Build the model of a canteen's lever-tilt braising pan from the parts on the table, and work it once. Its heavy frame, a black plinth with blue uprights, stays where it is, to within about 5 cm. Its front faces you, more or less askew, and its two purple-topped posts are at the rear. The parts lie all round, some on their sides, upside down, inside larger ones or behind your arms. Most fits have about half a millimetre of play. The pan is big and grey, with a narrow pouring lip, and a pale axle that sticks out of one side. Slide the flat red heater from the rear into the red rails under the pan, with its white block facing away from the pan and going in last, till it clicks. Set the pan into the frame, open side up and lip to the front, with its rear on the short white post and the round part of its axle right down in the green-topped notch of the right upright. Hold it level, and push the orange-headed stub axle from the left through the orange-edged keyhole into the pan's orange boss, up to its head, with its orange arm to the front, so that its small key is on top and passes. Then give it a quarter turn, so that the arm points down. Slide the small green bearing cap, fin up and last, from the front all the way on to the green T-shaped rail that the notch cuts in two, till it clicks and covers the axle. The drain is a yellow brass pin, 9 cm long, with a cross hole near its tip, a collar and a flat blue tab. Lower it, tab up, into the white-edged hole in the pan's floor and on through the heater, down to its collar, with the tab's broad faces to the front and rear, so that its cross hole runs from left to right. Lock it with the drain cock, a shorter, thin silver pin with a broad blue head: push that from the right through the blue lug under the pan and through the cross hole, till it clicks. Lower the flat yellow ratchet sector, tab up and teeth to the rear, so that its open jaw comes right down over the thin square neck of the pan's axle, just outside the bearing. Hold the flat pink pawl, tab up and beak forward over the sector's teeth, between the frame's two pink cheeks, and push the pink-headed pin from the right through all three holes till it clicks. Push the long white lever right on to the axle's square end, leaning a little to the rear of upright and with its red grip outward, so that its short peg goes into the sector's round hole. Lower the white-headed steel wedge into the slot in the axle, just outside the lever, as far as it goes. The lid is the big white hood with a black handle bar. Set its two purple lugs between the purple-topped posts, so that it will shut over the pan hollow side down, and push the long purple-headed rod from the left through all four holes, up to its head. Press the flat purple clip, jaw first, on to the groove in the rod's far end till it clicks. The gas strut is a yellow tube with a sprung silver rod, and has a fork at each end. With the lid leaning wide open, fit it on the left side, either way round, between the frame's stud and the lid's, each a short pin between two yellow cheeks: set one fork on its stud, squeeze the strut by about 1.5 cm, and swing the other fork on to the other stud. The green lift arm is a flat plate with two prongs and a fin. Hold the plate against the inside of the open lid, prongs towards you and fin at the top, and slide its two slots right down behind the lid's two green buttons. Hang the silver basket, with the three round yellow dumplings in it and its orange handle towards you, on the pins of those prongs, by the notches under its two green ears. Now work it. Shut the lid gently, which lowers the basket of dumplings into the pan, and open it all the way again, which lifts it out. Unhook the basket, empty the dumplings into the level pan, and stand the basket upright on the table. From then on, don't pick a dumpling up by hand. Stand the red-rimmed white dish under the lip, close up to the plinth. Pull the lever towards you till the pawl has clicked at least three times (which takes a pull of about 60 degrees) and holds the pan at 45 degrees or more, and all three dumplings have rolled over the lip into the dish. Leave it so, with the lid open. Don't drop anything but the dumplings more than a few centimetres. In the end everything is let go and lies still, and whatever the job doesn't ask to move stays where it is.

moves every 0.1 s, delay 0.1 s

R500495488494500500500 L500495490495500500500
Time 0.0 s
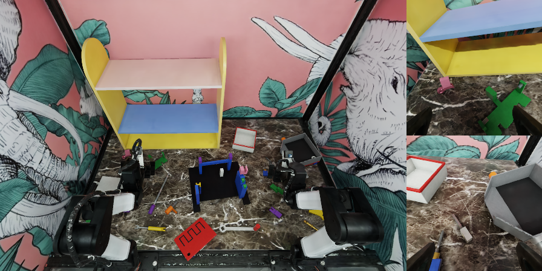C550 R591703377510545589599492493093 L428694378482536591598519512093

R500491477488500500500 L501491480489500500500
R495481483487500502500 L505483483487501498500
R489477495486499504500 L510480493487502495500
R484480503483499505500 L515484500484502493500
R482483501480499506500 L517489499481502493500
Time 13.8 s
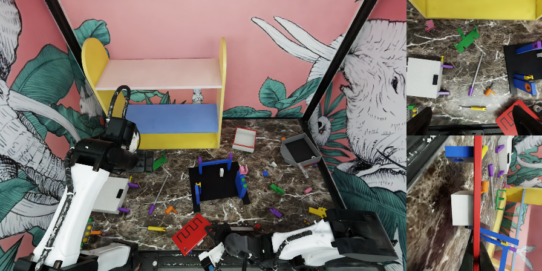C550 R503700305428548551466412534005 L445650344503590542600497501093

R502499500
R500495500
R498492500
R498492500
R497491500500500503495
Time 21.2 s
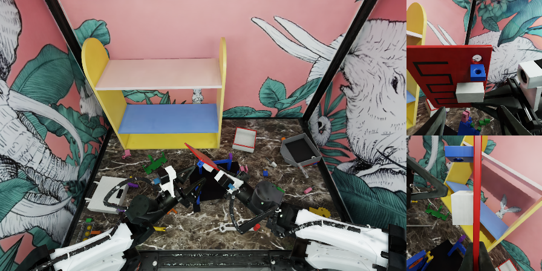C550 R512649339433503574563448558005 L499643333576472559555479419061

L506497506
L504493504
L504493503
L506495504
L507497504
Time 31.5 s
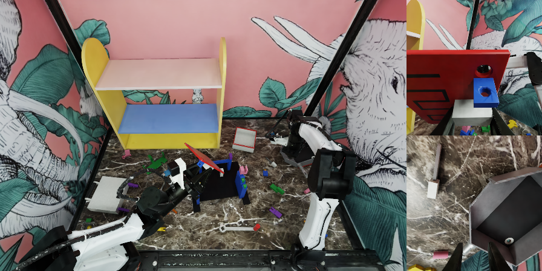C550 R604699386522597510561479576028 L504641338574472561557479421038

R503511489494500501500
R503511489494500501500
R503510490494499501500
R501508492495499501500
R500504494497499501500
R499501496
R499500498
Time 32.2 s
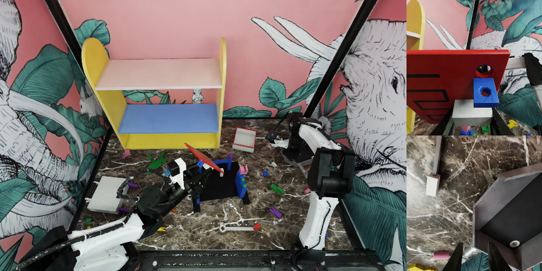C550 R606702384522598505561482577028 L504641338574472561557479421038

R499498499
R500498500
R500498500
R500498500
R499498500
R499498501
R499498501
R499498501
R500498501
R501505501
R502512502
R502516503
R503515505
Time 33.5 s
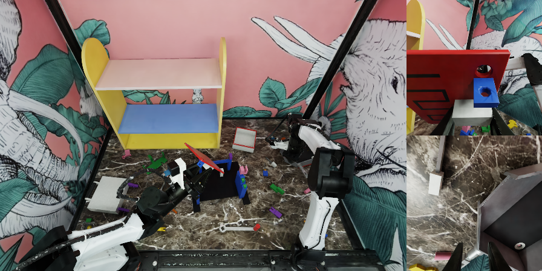C550 R606705383521598503561484578028 L504641338574472561557479421038

R502511506
R502512506
R502513506
R503515505
R503516504
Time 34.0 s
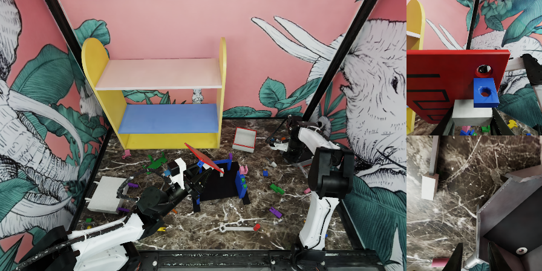C550 R606707384522598505561482577028 L504641338574472561557479421038

R503518503
R502516503
R501514503
R501511504
R500510503
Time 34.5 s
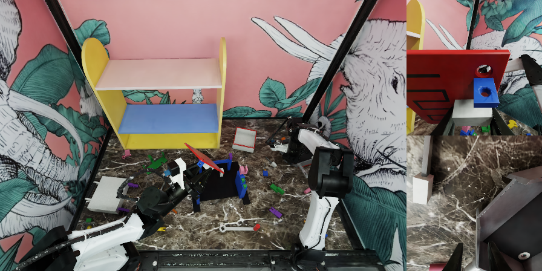C550 R607709384522597506561482577028 L504641338574472561557479421038

R500510502
R500510502
R500508501
R500505501
hold
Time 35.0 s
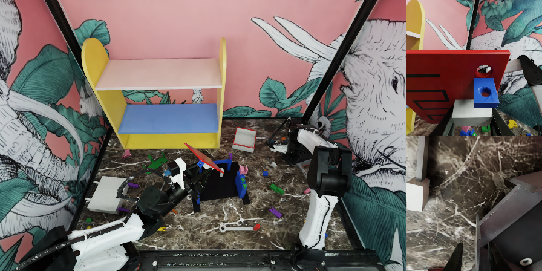C550 R607712384521598505561483578028 L504641338574472561557479421038

hold
hold
hold
R501499500500500500472
R501499500500500500472
R500499500500500500489
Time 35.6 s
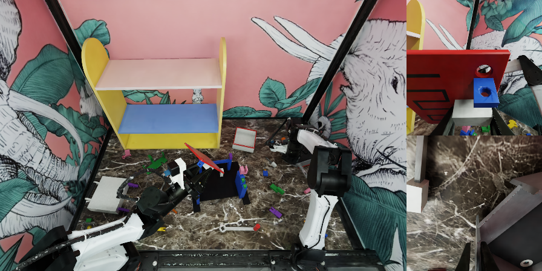C550 R607712384521598505561483578007 L504641338574472561557479421038

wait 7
R500494500
R500489500
R500477499
R501466500
R502468503
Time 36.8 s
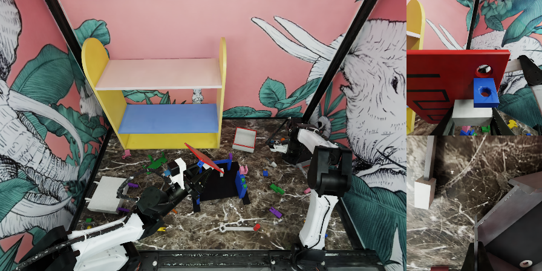C550 R606710383519598502561487578003 L504641338574472561557479421038

R503474505503500497498
R503481504504500497498
R504484504504500497498
R504484506505500497498
R504484507505500497498
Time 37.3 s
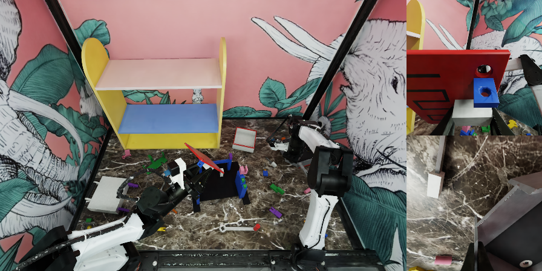C550 R606707382518598500561488578003 L504641338574472561557479421038

R504484507505500497498
R504485507505500497498
R503487505504500497498
R503489504504500498498
R502493503
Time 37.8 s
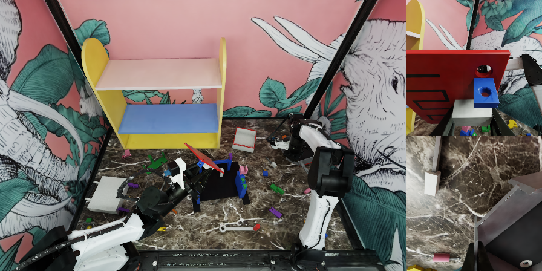C550 R607704384520598503561485578003 L504641338574472561557479421038

R501498502
hold
R500503500
R500503500
R500503500
R500503500
R500503500
